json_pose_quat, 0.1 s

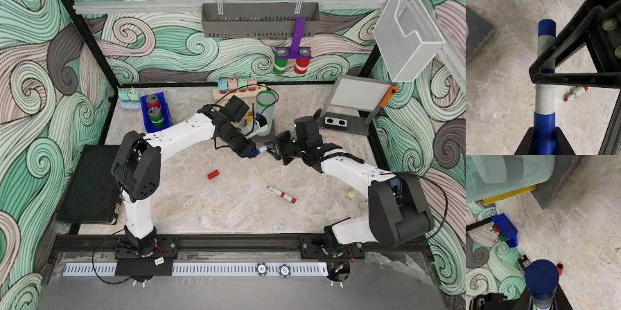R 318 -107 124, 46 64 -61, -55 -33 -76, 17. L 290 -51 129, -1 -57 -82, -81 -48 34, 19. Camera -157 2 876, 51 2 -86, 0 -100 -2
{"right": {"position": [0.318, -0.107, 0.124], "rotation": [0.433, -0.811, 0.385, -0.081], "gripper": 0.017}, "left": {"position": [0.290, -0.051, 0.129], "rotation": [0.269, 0.849, -0.436, 0.131], "gripper": 0.019}}

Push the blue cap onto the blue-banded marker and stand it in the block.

{"right": {"position": [0.316, -0.103, 0.126], "rotation": [0.440, -0.812, 0.376, -0.073], "gripper": 0.000}, "left": {"position": [0.288, -0.047, 0.130], "rotation": [0.271, 0.847, -0.437, 0.137], "gripper": 0.042}}
